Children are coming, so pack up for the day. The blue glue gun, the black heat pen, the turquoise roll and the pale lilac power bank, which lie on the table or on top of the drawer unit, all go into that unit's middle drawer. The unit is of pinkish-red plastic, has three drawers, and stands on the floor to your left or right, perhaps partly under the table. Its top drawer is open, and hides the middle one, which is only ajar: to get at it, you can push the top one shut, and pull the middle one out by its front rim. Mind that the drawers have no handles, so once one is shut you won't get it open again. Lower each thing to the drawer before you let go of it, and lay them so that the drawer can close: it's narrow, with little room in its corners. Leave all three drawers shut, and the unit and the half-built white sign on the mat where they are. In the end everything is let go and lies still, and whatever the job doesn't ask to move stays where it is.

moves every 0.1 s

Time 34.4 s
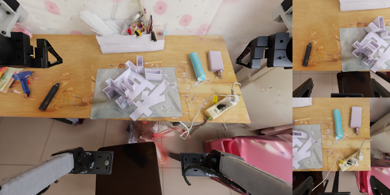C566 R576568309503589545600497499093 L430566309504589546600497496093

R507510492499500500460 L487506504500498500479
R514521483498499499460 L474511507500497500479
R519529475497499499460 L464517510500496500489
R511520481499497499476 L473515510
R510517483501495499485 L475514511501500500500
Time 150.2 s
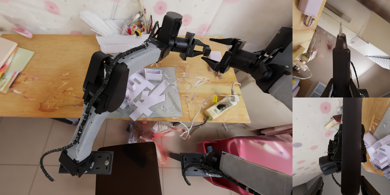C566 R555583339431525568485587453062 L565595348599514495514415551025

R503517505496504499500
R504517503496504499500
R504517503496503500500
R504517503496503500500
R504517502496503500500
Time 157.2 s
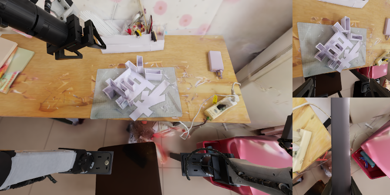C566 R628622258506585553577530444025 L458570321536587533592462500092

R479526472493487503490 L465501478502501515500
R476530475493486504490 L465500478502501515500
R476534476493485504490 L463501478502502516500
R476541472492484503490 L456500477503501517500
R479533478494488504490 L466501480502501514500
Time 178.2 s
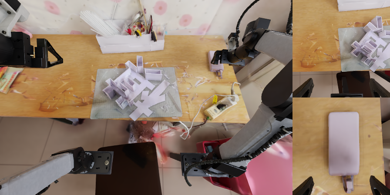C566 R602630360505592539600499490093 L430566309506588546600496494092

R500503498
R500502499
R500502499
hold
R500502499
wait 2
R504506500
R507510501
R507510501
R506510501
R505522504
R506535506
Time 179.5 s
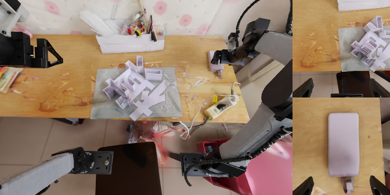C566 R602631361506591541600498490093 L430566309506588546600496494092

R506542507
R506543506
R505535505
R505526506
R505519505
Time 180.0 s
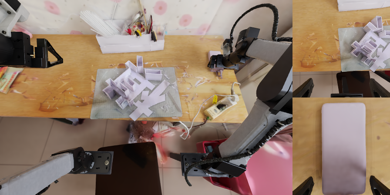C566 R603640362505592540600499490093 L430566309506588546600496494092

R504517503
R504516501
R503515500
R503516499
R503515499
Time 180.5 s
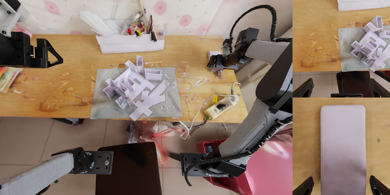C566 R603642363505591540600498490093 L430566309506588546600496494092

R503514499
R503507499
R502501501
hold
R501500500500499500460
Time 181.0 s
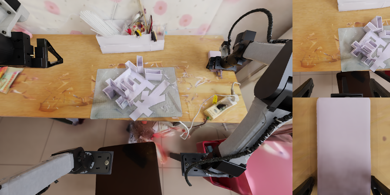C566 R603644363505592539600499490084 L430566309506588546600496494092

R501501500500500500460
R500501500499500500460
R500501499499500500460
R500501499499500500460
R500501499499500501460
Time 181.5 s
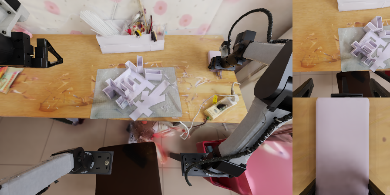C566 R603644363505592539600499491071 L430566309506588546600496494092

R500485499
R500470499
R500448499
R500429501
R502434505505500499490
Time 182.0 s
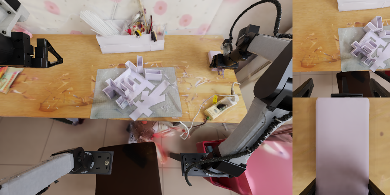C566 R602639361502595531600500491071 L430566309506588546600496494092

R503444508508500498490
R502456506509500498490
R502459506509500497490
R503457510511500497490
R504457512512500497490
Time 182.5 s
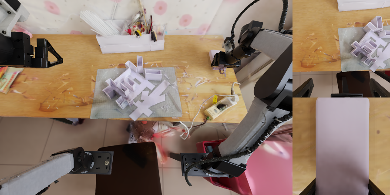C566 R602636360502596529600501491071 L430566309506588546600496494092

R504458512512500497490
R503463511511500497490
R502473510508500498490
R501486508505500499490
R501497506
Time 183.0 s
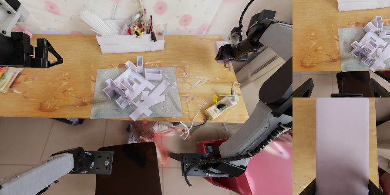C566 R603626362505593538600498491071 L430566309506588546600496494092

R500502503
R500503503
R500503502
R500503502
R500504502
R500504501
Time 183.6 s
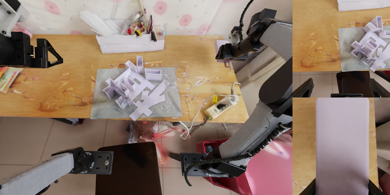C566 R603625363505592539600499491071 L430566309506588546600496494092

R500505500
R500506499
R499507499
R499507499
R499506499
R499505499
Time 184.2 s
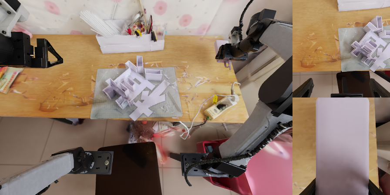C566 R603626363505592539600499491071 L430566309506588546600496494092

R499503499
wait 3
R510495489500499499490
R520489480500498498490
R529484471500497497490
R526479471501498496490
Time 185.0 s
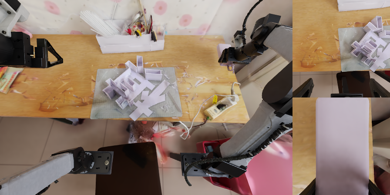C566 R609628358505593536600499490071 L430566309506588546600496494092

R523469470502496495490
R519463469503495495490
R518462466503493495490
R512469469502494497490
R513473464500494497490
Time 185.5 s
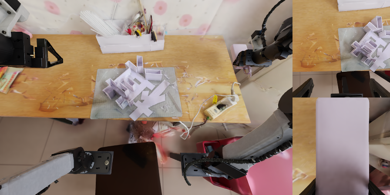C566 R620619349509592539599493492071 L430566309506588546600496494092

R512476461500494497490
R511476457499493497490
R507477463500494497490
R507475463501494497490
R505476461501493497490
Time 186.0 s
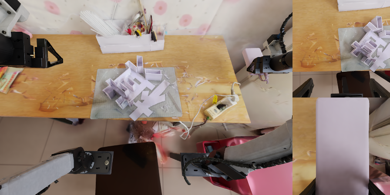C566 R628614336512591539599489495071 L430566309506588546600496494092

R505476456500493497490
R502478463500494497490
R501479461500494497490
R498481459500493497490
R497482454500492497490
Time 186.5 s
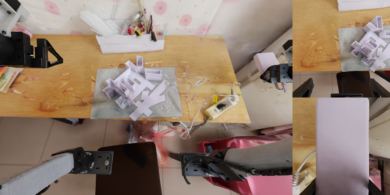C566 R634609322516591539599483499071 L430566309506588546600496494092

R496483461500493498490
R495483460500493497490
R492485460500493497490
R489486454500492498490
R488487462500493499490
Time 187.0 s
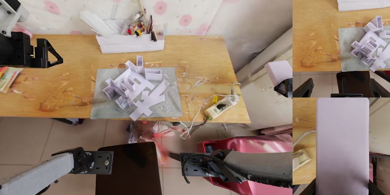C566 R637604306520590539597477502071 L430566309506588546600496494092

R487488462500493498490
R483490461500492497490
R480492456499491497490
R481492463500493498490
R483496463499493498490
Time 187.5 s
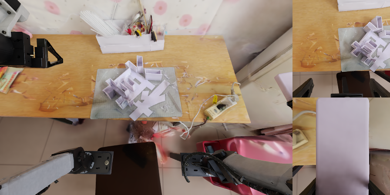C566 R637600290526588539595469506071 L430566309506588546600496494092

R481502463498492498490
R479507458498492498490
R480506465498493499490
R484511469498494500490
R488517471498493500490
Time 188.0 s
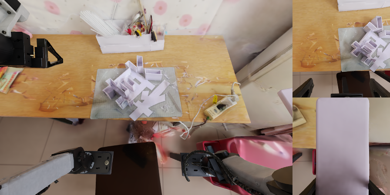C566 R636602274530588536593464510071 L430566309506588546600496494092

R489524468497494501490
R491520473498495500490
R495520478498495499490
R498522481498496499490
R500529478497497500490
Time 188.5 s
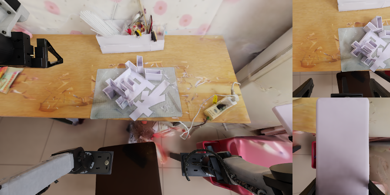C566 R637611262531590530592464513071 L430566309506588546600496494092

R499526482498498501490
R500531483497498503490
R502536483496498504490
R503542479495500505490
R500537482496500505490
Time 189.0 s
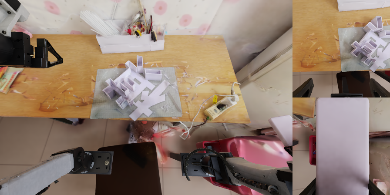C566 R641623254531592526593465514071 L430566309506588546600496494092

R498536482495500504490
R497537483495500504490
R496543480495501506490
R493538483496501507490
R489538482496501507490
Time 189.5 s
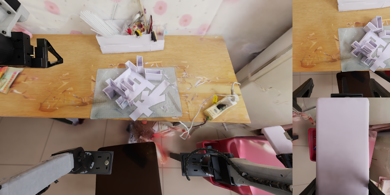C566 R643636246529594519594468513071 L430566309506588546600496494092

R487538482496501506490
R484544479495502507490
R483539482496501508490
R480538483496501508490
R478537483496501508490
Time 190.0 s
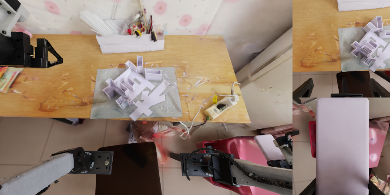C566 R642649239527595513595472512071 L430566309506588546600496494092

R474542480495501509490
R473537484496501509490
R470537485496501510490
R468536485496501509490
R464540483496501510490
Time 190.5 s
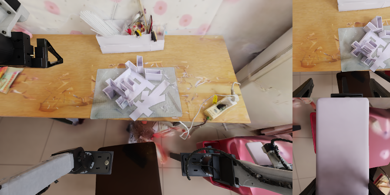C566 R638662231523597507597476510071 L430566309506588546600496494092

R464535486497501511490
R461534488497500511490
R460533490497500511490
R453537489497500512490
R455531492498500512490
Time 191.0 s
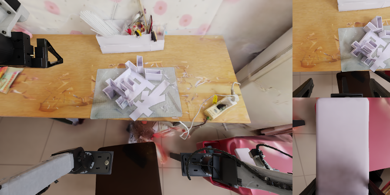C566 R630674225518598502598482508071 L430566309506588546600496494092

R456533494498500511490
R458535496498499510490
R457541496498499510490
R457544497499499510490
R461545499499499508490
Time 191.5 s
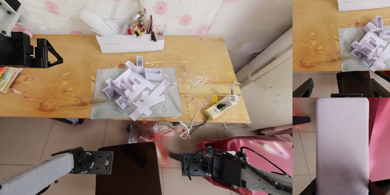C566 R621689221514599499599487507071 L430566309506588546600496494092

R467541501499498506490
R474541502500497504490
R479542503500497503490
R482537503501497503490
R483538506501497502490
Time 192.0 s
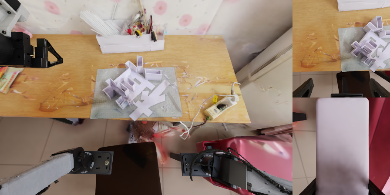C566 R621706219517598496598483509071 L430566309506588546600496494092

R482538507502497502490
R479535509503497504490
R482535510504497502490
R487535511505497500490
R487528512505497501490
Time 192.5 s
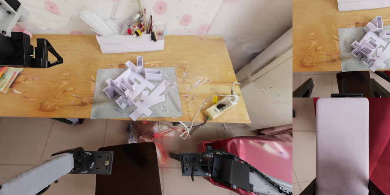C566 R624720219524597495596476512071 L430566309506588546600496494092

R487526513505497500490
R488522514506497500490
R489524514506497500490
R483518514506497503490
R482515514506498503490
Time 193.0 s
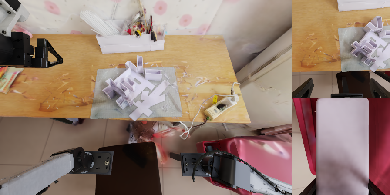C566 R629728219533594497594468514071 L430566309506588546600496494092

R481513514506498504490
R482514513505498504490
R480513513505498504490
R479513513505498505490
R478513514506498505490
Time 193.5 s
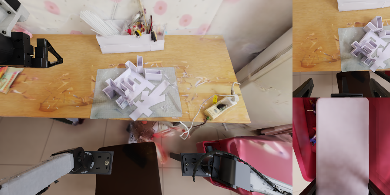C566 R631732219538593497592463515071 L430566309506588546600496494092

R479513514506498505490
R479512514506498505490
R477509513505498506490
R476507513505499507490
R475505513505499507490
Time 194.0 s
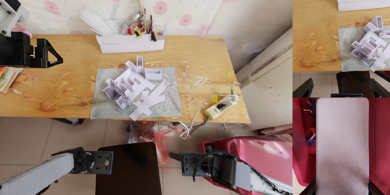C566 R633734219540592498591461516070 L430566309506588546600496494092

R475505513505499507490
R474505513505499507490
R474506513505499508490
R474505512505499508490
R478504510504499507490
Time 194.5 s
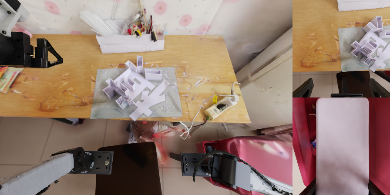C566 R629734221537593501592463516070 L430566309506588546600496494092

R485503507503500505490
R493502503
R498501501
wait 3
R501503500
R502505500
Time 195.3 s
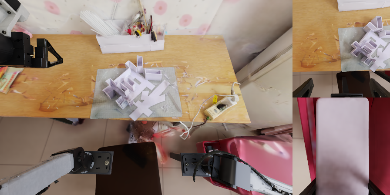C566 R626735223534594503593466515070 L430566309506588546600496494092

R503507500
R504509499
R505509499
R505508499
R505508500
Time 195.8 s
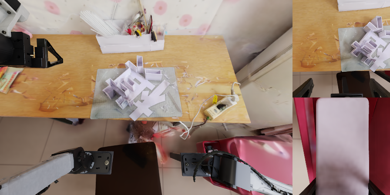C566 R626738222534594503593466515070 L430566309506588546600496494092

R505509500
R505509499
R504509500
R504509500
R504508500
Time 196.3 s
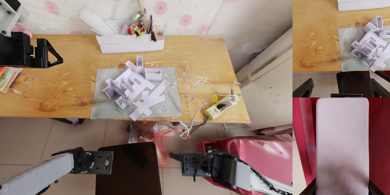C566 R627742222534594503593466515070 L430566309506588546600496494092

R505509501
R505509501
R505508501
R505508501
R505509501
